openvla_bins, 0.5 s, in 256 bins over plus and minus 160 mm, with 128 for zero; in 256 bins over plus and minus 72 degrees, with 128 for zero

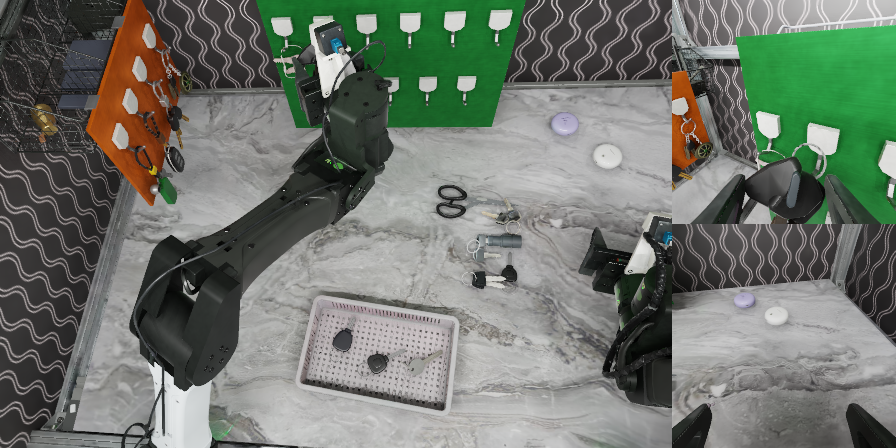R 452 26 810, 26 -68 69, 97 19 -18, 90. L -28 -239 756, -40 -79 46, 91 -39 11, 54. Camera 868, -11 -45 -89

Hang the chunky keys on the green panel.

128 128 128 128 128 128 255 128 128 128 128 128 128 142
